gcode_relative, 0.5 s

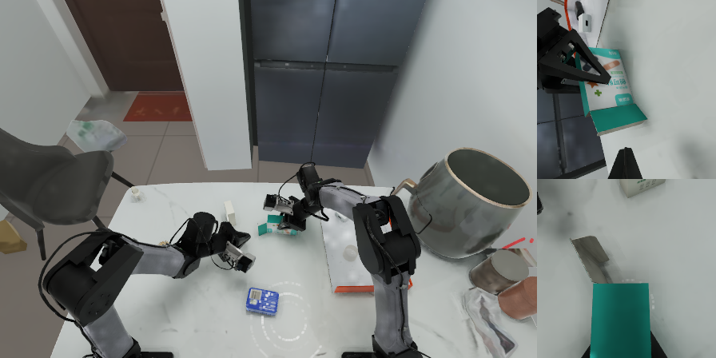R 398 -68 43, 5 58 -81, 99 -10 -1, 28. L 337 41 64, 47 -73 -50, -42 31 -85, 0. Camera -85 -34 846, 64 1 -77, 0 -100 -1

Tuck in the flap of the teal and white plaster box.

T1 G91 G1 X0.0 Y0.0 Z0.0 A0.0 B0.0 C0.0 S25.8
T2 G91 G1 X15.4 Y-17.6 Z-13.6 A0.5 B0.6 C-0.7 S0.0
